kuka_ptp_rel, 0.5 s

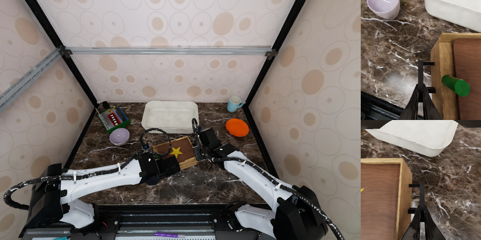R joints 30 74 48 -31 4 7, 294 -160 127, 52 20 -83, 35 -94 -1, 8. L joints -65 95 69 -63 -34 -85, 209 73 129, 53 20 -82, 34 -94 -1, 8. Camera -58 -53 795, 64 -2 -77, -1 -100 1

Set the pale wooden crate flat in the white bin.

R: PTP_REL {A1 -2.50, A2 9.48, A3 13.25, A4 -3.69, A5 0.63, A6 1.27}
R: GRIP(0.0)
L: PTP_REL {A1 11.31, A2 0.78, A3 6.43, A4 4.76, A5 2.39, A6 18.17}
L: GRIP(0.0)
